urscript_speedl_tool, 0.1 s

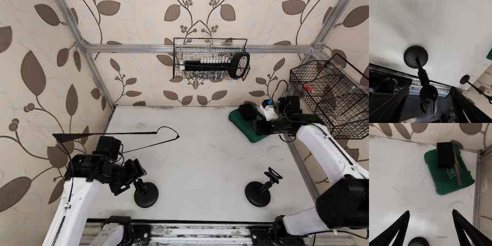R 361 597 459, -9 83 55, 99 0 17, 79. L -188 606 219, 29 94 19, 78 -35 51, 78. Camera 802, 0 77 63, 100 0 0

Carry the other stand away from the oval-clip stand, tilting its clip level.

speedl(in_tool([0.000, 0.000, 0.000, 0.00, 0.00, 0.00]), a=5) # right
rq_move(38) # right
speedl(in_tool([0.158, 0.025, -0.049, 0.30, 0.30, 0.10]), a=5) # left
rq_move(39) # left
